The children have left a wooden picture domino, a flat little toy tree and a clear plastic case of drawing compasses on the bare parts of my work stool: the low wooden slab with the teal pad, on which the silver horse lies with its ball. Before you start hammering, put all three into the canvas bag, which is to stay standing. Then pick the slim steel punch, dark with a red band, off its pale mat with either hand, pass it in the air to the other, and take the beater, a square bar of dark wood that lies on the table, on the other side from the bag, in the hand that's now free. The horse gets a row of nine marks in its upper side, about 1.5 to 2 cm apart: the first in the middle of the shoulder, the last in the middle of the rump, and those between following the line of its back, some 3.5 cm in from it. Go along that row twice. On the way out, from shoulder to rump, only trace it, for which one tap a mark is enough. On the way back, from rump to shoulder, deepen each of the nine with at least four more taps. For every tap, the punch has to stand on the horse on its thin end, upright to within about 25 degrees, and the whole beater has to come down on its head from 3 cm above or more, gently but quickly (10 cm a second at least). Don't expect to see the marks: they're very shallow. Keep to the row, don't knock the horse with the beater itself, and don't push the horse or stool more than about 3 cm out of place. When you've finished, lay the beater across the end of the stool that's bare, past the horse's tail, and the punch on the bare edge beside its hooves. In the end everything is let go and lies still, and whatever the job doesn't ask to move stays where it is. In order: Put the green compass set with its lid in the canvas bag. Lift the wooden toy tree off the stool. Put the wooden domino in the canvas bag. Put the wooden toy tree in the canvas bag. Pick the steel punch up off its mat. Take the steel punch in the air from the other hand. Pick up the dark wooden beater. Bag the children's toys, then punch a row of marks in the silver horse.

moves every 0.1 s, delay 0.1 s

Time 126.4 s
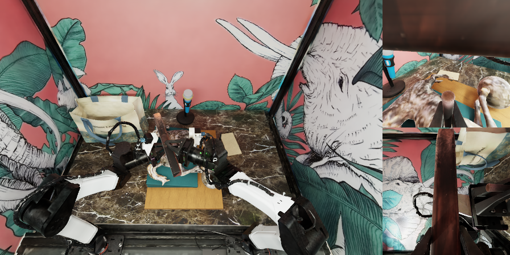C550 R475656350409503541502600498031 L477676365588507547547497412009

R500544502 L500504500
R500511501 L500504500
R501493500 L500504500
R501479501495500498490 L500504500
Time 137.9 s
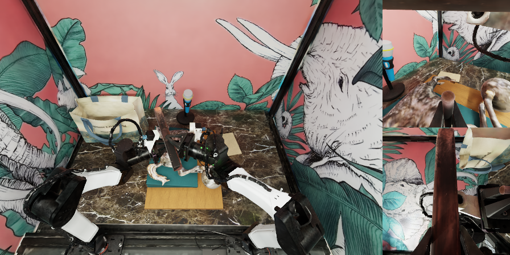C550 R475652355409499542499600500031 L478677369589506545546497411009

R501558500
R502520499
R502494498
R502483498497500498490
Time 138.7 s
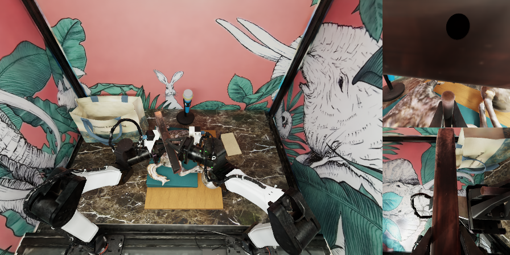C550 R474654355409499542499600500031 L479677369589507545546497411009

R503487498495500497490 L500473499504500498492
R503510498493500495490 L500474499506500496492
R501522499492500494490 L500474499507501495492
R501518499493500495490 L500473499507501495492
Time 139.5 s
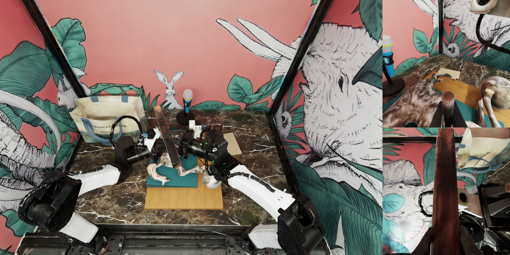C550 R475647355409502542501600498031 L478677369588512546546494412009

R501504499 L501475500508500495492
R501503499 L501476500508500496492
L501479501507500496492
L502484501506500497492
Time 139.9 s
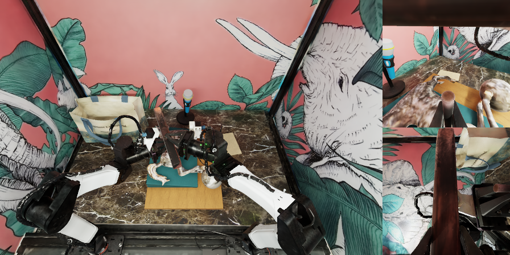C550 R475648355409503542502600496031 L478674369588509546546495412009

R500498499 L501490501504501498492
R500498500 L501496500
hold
L501502499
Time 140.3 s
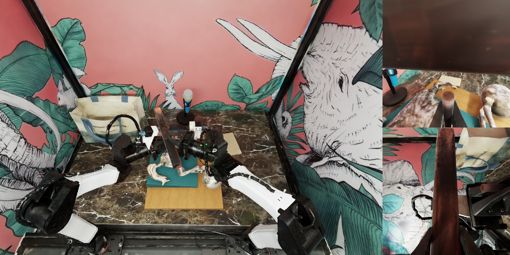C550 R475648355409503542502600496031 L478670370589504546546498411009

L501503499
L501503499
L501503500
L501503500
L500503500
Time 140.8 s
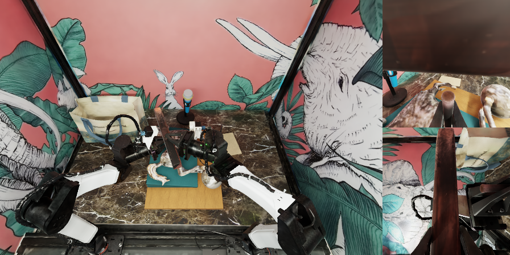C550 R475648355409503542502600496031 L478670369589504546546499411009

L500503500
L500504500
L500503501
L500504501
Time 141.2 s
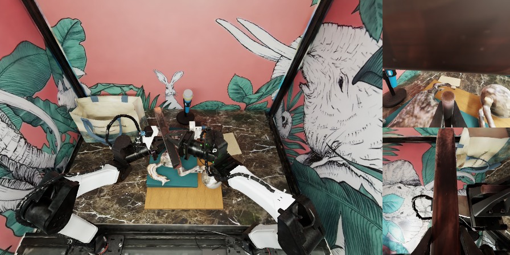C550 R475648355409503542501600497031 L478669369589504545545499411009

L500504501
L500503501
R504501508 L504503509
R508502515500502500490 L507502517499501501492
R508502515 L507511515
R503503511 L503520508
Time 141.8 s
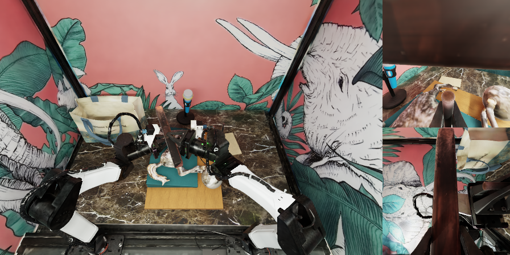C550 R477647357410502543501600497031 L480670372589504545545498411009

R498503505 L500528500497500502492
R497503503 L499529498495500502492
R497517503 L498521497496500502492
R497532503 L498513497
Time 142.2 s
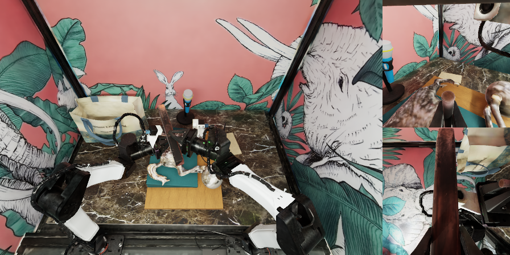C550 R478648358410501544500600498031 L481676374589508544545496411009

R498546502 L498510497
R499553502 L498510497
R499549502 L498509497499500501492
R500542501 L498507497500500500492
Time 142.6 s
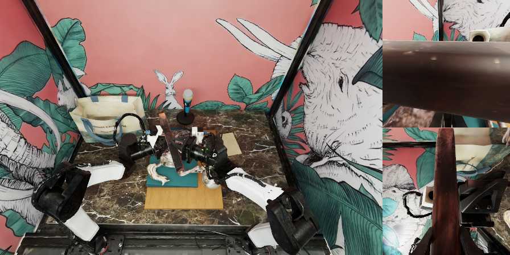C550 R477662358410504544502600495031 L481677374589508544545496411009

R500512501 L498507497
R501495502 L499507497
R501480502495500497490 L499507497
R501467502495500497490 L499507497
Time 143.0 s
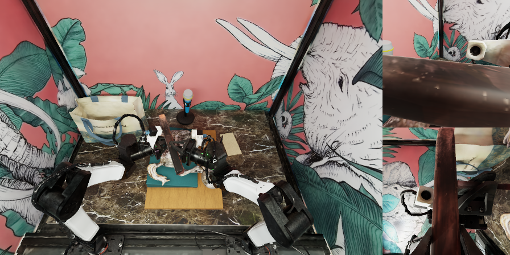C550 R477664358410499543499600500031 L480677374589507545545496411009

R501455501497500498490 L499507497
R502452500 L499507498
R502485500497500498490 L499507498
R502520500496500497490 L500507499
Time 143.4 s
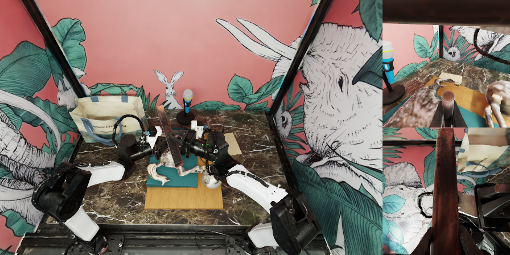C550 R477649359410498543498600501031 L480676374589506545545497411009

R501548500495500496490 L500507499
R501559501495500496490 L500506499
R500556503497500498490 L500506499
R500548503 L500507499
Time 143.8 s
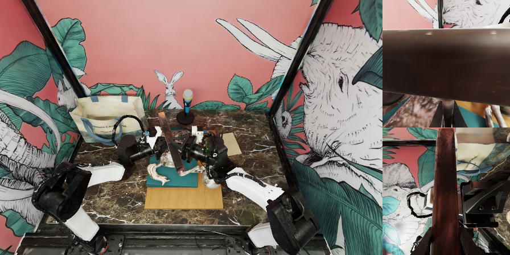C550 R477661358410503543501600496031 L480676374589506545545497411009

R501512502 L500506499
R501495502 L500506499
R501481502495501497490 L500506499
R501466502496501497490 L500506499
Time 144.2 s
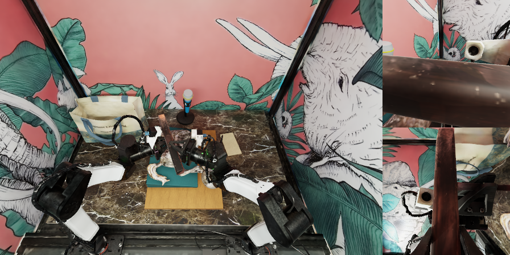C550 R477664358410500543499600499031 L480676374589506545545497411009

R501454501497501498490 L500506499
R501451500 L500506499
R502485500497501498490 L500506499
R501521500496500497490 L500506499
